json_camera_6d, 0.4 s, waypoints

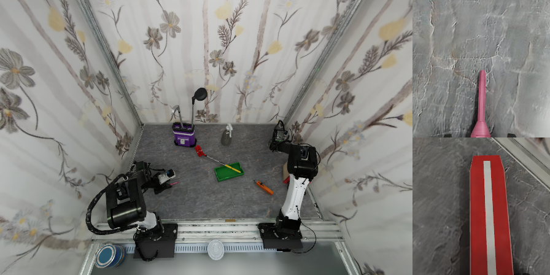R 503 56 1092, 41 4 91, 79 49 -38, 51. L -219 270 890, 56 30 78, 39 73 -56, 36. Camera 897, 1 -63 -78
{"right": {"position": [0.503, 0.056, 1.092], "rotation": [0.457, -0.872, -0.174, 0.787, 0.487, -0.377], "gripper": 0.051}, "left": {"position": [-0.219, 0.270, 0.890], "rotation": [0.736, -0.610, -0.294, 0.386, 0.735, -0.558], "gripper": 0.036}}

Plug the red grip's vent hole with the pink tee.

{"right": {"position": [0.515, 0.047, 1.103], "rotation": [0.447, -0.874, -0.191, 0.787, 0.486, -0.381], "gripper": 0.052}, "left": {"position": [-0.208, 0.273, 0.906], "rotation": [0.714, -0.639, -0.288, 0.401, 0.709, -0.579], "gripper": 0.036}}
